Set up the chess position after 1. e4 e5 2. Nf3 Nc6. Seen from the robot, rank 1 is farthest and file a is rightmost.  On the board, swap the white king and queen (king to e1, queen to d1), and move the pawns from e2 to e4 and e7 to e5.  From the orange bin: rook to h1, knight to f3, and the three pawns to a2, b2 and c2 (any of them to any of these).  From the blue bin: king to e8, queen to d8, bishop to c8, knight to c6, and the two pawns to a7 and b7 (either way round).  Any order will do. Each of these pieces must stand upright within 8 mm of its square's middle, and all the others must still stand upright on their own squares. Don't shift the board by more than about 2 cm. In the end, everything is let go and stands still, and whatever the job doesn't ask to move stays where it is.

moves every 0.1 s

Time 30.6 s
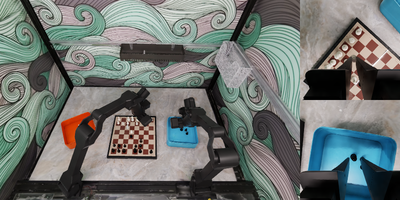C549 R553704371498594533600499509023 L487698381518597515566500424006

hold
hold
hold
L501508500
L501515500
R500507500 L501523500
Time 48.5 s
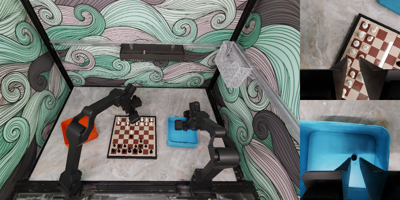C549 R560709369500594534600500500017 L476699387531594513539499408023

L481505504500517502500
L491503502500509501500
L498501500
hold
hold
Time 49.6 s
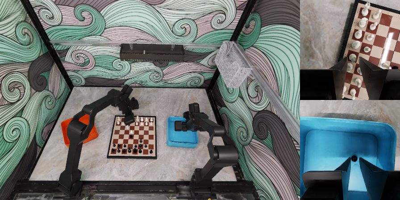C549 R560713370500594534600500500017 L473706388531595508527499404023

R500510500 L501517500
R500506500 L501509500
R500502501500500500483 L501503499500500499483
R500501500500500500483 L500501499500500499483
R500500500500500500494 L500501500500500500495
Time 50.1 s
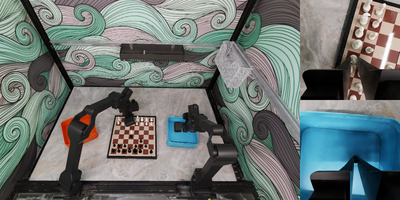C549 R560715370500594534600500500006 L473710388532594508528499404010

R500501500500500500495
R497493498500499500495 L500493500
R494486496500499500495 L500485499
R479465489500498500495 L496466499
R466449483 L493450498500499500500
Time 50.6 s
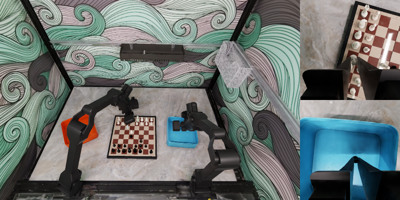C549 R554706367499594534600500503006 L472701388532594508528499404010

R450456475500496500495 L477458496501496500500
R441474469499495500495 L462476492500494500500
R435491467500494500495 L444494490500491500500
R434499467500495501495 L433500488500489500500
R435507467500495501495 L429505488499488500500
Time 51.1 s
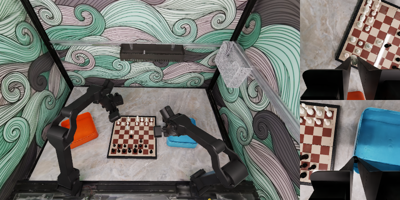C549 R524697351497594533599499512006 L448692384531594513542499409010

R436511468500495501495 L429506488499489501500
R445513472500495500495 L440506489500491501500
R454513477500496500495 L450506491501492500500
R473509488 L471504494500495500500
R486504494 L485502497
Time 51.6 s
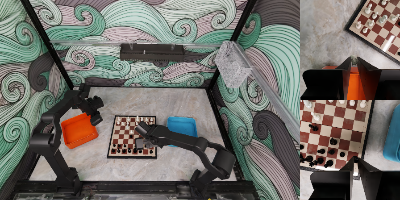C549 R503703340495594533598499518006 L423694380528594517554499416010

R496500499 L497501499
hold
hold
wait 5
R500508500
R500515501
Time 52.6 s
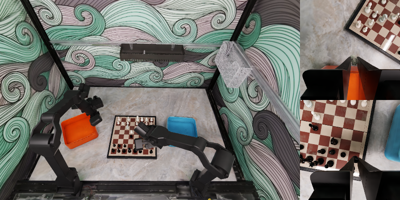C549 R502705340495594533598499518006 L423694380528594516553499415010

R500521501
R500522501
R500515501
R499508500
R499503500500500501514
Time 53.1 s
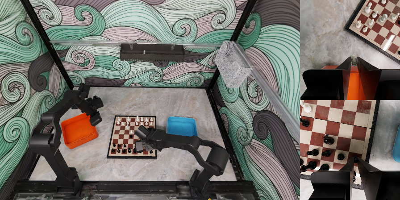C549 R502712340495594533598499518006 L423694380528594516553499415010

R500502500500500500514
R500501500500499500513
hold
R500492500
R500484499
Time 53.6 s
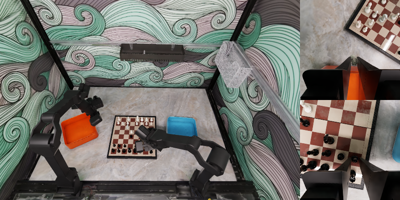C549 R502710340495594533598499518017 L423694380528594516553499415010

R498468503500498500507
R498458506500497500507
R490467522501488500500
R483484536501481500500
R475495553501472500500
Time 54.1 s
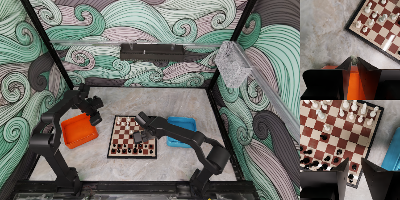C549 R497698351489594532593499536024 L423694380528594516553499415010

R469496562501467500500
R468496567502464500500
R468496567502464500500
R472497556501469500500
R477498546501474499500
